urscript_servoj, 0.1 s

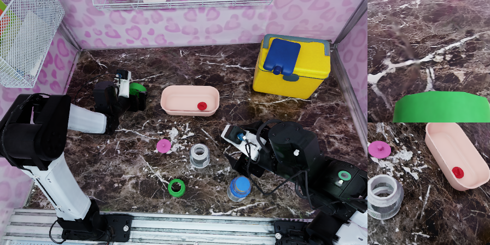R joints 45 50 32 -18 0 -22, 210 -96 171, 57 56 -60, 81 -51 29, 80. L joints -3 114 44 40 8 5, 472 257 37, 84 -18 -51, -20 -98 0, 92. Camera -4 -8 699, 46 9 -88, 4 -100 -8
servoj([0.7815, 0.8640, 0.5593, -0.3196, 0.0020, -0.3761]) # right
rq_move(34) # right
servoj([-0.0477, 1.9884, 0.7639, 0.7025, 0.1351, 0.0798]) # left
rq_move(3) # left

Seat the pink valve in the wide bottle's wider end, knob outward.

servoj([-0.0550, 1.9933, 0.7728, 0.7050, 0.1407, 0.0829]) # left
rq_move(0) # left
